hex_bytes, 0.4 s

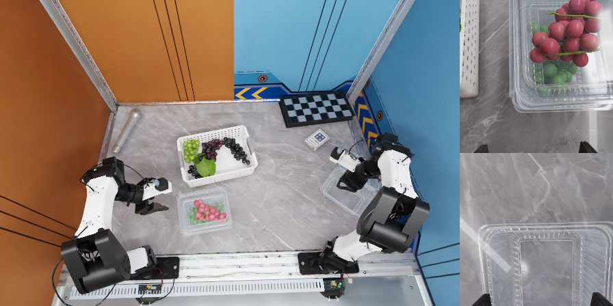R 408 866 387, -24 96 15, 67 5 74, 69. L -230 825 300, 68 73 9, 14 -1 -99, 61. Camera 976, -1 86 50, 100 1 0

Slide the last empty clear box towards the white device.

80E7EA7FB81980E8204F3800800800800800800630
